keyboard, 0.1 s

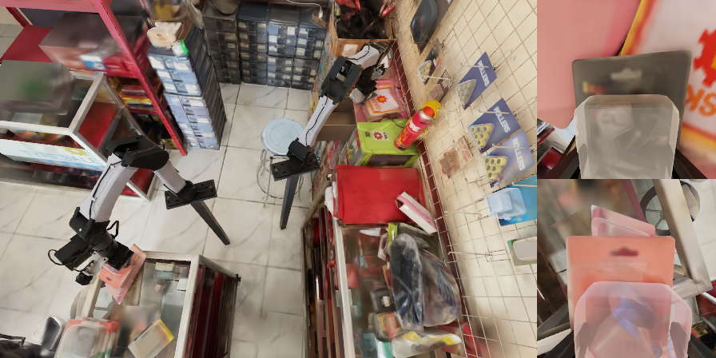R -514 928 115, -12 96 -24, -90 0 43, 73. L 429 957 872, 13 99 6, 54 -2 -84, 69. Camera 1313, 0 91 41, 100 0 0

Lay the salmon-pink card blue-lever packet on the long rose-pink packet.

R> a2 f1 s7 x6 L> a14 r2 s6 e2 x5
